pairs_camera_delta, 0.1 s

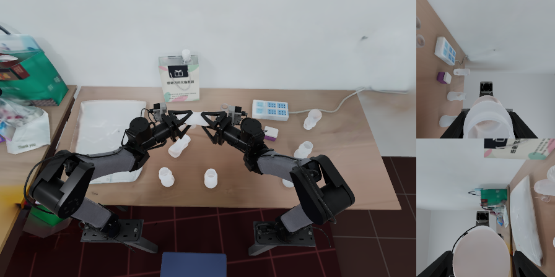R -10 -62 825, -83 -46 31, 2 53 85, 71. L -68 -74 831, 83 -48 29, 0 -52 -86, 50. Camera 914, -1 -51 -86

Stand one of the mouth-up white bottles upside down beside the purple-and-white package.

R: position x=-4 y=-6 z=+4 rotation rx=+0.0 ry=+0.1 rz=+0.2 grip=-9 | L: grip=-5
